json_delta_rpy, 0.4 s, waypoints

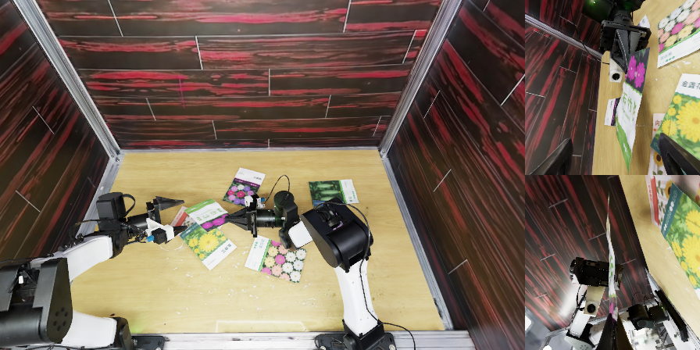R 331 42 133, 4 100 -4, -39 -2 -92, 2. L 322 177 169, 39 -89 -22, -55 -3 -83, 80. Camera -115 -64 883, 63 0 -77, -1 -100 -1

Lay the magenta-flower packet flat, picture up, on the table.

{"right": {"position": {"x": 1.5, "y": -5.2, "z": 9.4}, "rotation": {"roll": 1.5, "pitch": -1.6, "yaw": 2.6}, "grip": 0.00}, "left": {"position": {"x": -3.7, "y": -3.6, "z": -4.7}, "rotation": {"roll": -0.3, "pitch": -5.9, "yaw": -2.3}, "grip": 0.85}}
